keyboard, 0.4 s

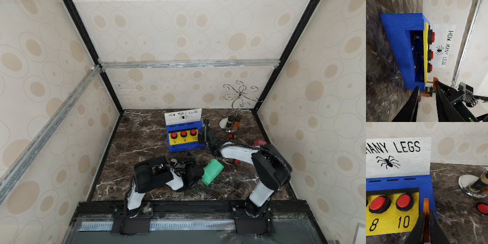R 124 743 544, -9 52 85, 99 0 10, 8. L 24 779 420, -7 12 99, -3 -99 12, 29. Camera 883, -1 76 65, 100 1 0

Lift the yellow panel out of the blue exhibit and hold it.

R> x8 L> d7 f8 w47 i1 e2
